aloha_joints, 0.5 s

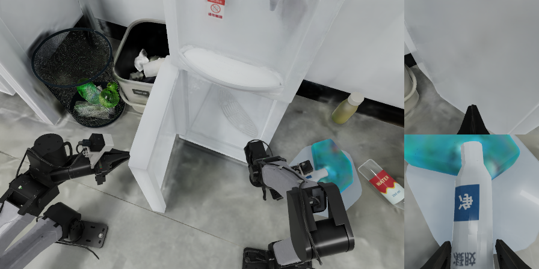R joints 20 89 39 -38 45 86, 251 -336 29, 26 -65 -72, -92 -39 2, 55. L joints -19 28 30 -20 40 12, 179 137 240, 48 -84 -25, -87 -49 0, 0. Camera -98 -93 939, 47 6 -88, 15 -99 1
[-0.336, 0.495, 0.529, -0.344, 0.701, 0.210, 0.00, 0.357, 1.558, 0.688, -0.658, 0.780, 1.506, 0.60]

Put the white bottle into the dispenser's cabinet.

[-0.336, 0.495, 0.529, -0.344, 0.701, 0.210, 0.00, 0.360, 1.561, 0.666, -0.628, 0.795, 1.498, 0.06]
